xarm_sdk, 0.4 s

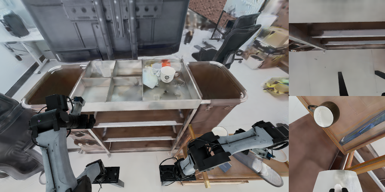R 105 -511 324, 31 -10 -94, -73 61 -31, 9. L 197 271 425, 48 -1 -88, -2 -100 0, 94. Camera -107 -41 958, 66 0 -75, -2 -100 -2
right.set_servo_cartesian([105.3, -511.1, 323.7, -162.0, 6.8, -127.4])
right.set_gripper_position(81)
left.set_servo_cartesian([197.3, 271.0, 425.5, -179.9, -28.8, -1.2])
left.set_gripper_position(842)

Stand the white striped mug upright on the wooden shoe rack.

right.set_servo_cartesian([86.8, -511.7, 261.3, -169.1, 22.5, -147.6])
right.set_gripper_position(0)
left.set_servo_cartesian([197.2, 271.0, 425.6, -180.0, -28.7, -1.2])
left.set_gripper_position(848)
